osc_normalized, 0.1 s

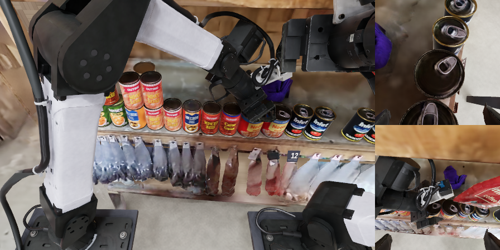R 191 -176 317, 82 -1 -57, 1 -100 4, 92. L 306 -179 96, 13 -69 -71, -98 -20 2, 92. Camera -129 12 494, 67 1 -74, 2 -100 0

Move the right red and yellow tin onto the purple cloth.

[0.000, 0.000, 0.000, 0.000, 0.000, 0.000, -1.00, 0.005, -0.013, -0.009, 0.012, 0.002, -0.012, -1.00]
